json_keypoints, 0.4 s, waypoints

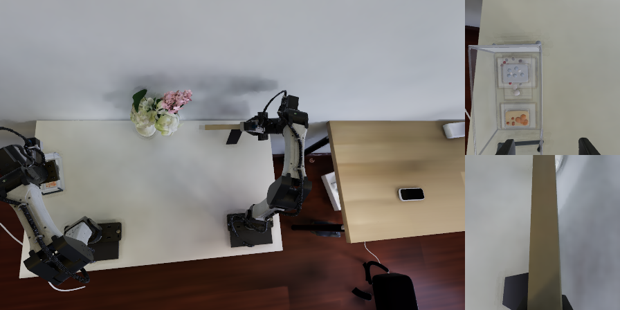R 350 -259 227, 22 74 -63, 94 2 35, 19. L 226 427 141, 36 6 -93, 16 -99 0, 46. Camera 4 -6 1158, 24 -21 -95, -8 -98 19
{"right": {"points": [323.3, -348.0, 303.0, 331.3, -259.3, 220.2, 368.1, -258.5, 233.9]}, "left": {"points": [183.9, 420.3, 253.4, 231.7, 394.8, 141.4, 221.3, 459.7, 141.5]}}

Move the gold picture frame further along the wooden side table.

{"right": {"points": [203.0, -381.8, 343.2, 259.6, -311.4, 263.5, 276.4, -320.0, 270.4]}, "left": {"points": [183.9, 420.4, 253.4, 231.6, 394.9, 141.4, 221.3, 459.5, 141.4]}}
